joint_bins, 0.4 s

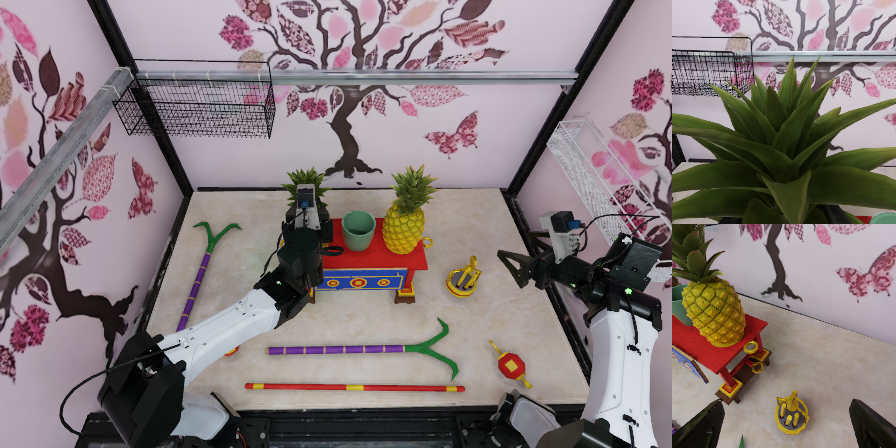R joints -33 60 58 -37 -58 -33, 295 -324 300, 80 49 -34, 52 -85 0, 91. L joints -40 81 55 29 -44 3, 392 118 334, 100 4 4, 4 -100 0, 39. Camera -118 65 880, 63 -1 -77, -1 -100 0

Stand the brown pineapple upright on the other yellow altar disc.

128 128 128 128 128 128 255 128 128 128 128 128 128 0
